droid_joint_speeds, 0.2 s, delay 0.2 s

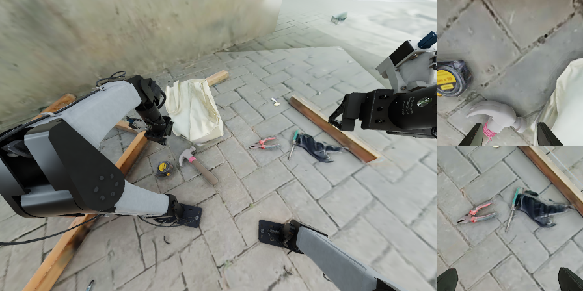R joints -12 78 102 -86 -5 -10, 277 -255 305, 48 -1 -88, -1 -100 1, 92. L joints 16 94 75 -72 -7 -75, 270 308 117, -5 11 -99, 100 2 -5, 51. Camera 53 1 551, 44 16 -89, 17 -98 -9

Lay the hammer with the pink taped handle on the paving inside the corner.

[0.00, 0.00, 0.00, 0.00, 0.00, 0.00, 0.00, -0.34, -0.28, -0.26, 0.03, 0.06, 0.37, 0.35]
